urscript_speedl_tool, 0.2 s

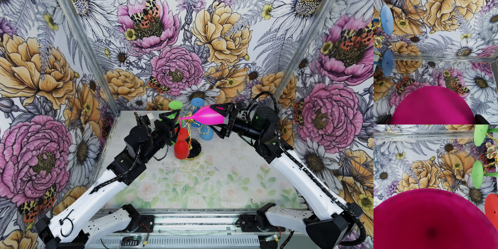R 100 450 427, -87 3 49, 2 100 -3, 93. L -34 447 407, 58 0 82, -1 -100 1, 74. Camera 878, 0 76 65, 100 0 0

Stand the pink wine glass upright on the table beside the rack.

speedl(in_tool([0.003, 0.001, -0.001, 0.00, -0.01, -0.01]), a=5) # right
rq_move(112) # right
speedl(in_tool([0.000, 0.000, 0.000, 0.00, 0.00, 0.00]), a=5) # left
rq_move(164) # left
